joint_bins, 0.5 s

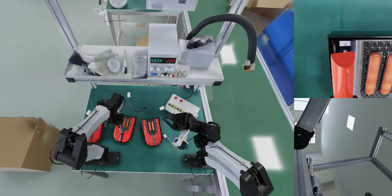R joints 32 45 11 72 -47 -68, 118 -58 346, 6 91 42, -16 -40 90, 44. L joints -19 73 45 -57 1 -10, 197 210 76, 8 -3 -100, -17 -99 2, 19. Camera -147 31 971, 50 1 -86, 2 -100 1

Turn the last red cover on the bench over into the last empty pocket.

128 128 128 128 128 128 121 127 128 123 133 128 126 36
